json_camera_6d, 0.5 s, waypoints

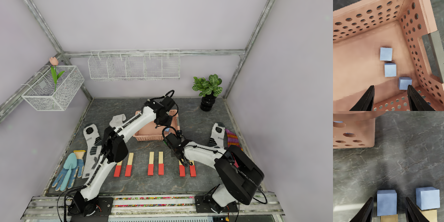R 85 242 797, 11 24 96, 99 -4 -11, 47. L -5 82 841, 17 39 91, 95 19 -26, 50. Camera 790, 0 -64 -77
{"right": {"position": [0.085, 0.242, 0.797], "rotation": [-0.012, -0.971, 0.240, 0.993, -0.039, -0.108], "gripper": 0.047}, "left": {"position": [-0.005, 0.082, 0.841], "rotation": [0.272, -0.903, 0.333, 0.947, 0.189, -0.261], "gripper": 0.050}}

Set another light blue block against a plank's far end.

{"right": {"position": [0.080, 0.223, 0.767], "rotation": [-0.012, -0.971, 0.238, 0.994, -0.037, -0.102], "gripper": 0.047}, "left": {"position": [0.010, 0.080, 0.901], "rotation": [0.317, -0.924, 0.212, 0.926, 0.254, -0.279], "gripper": 0.050}}
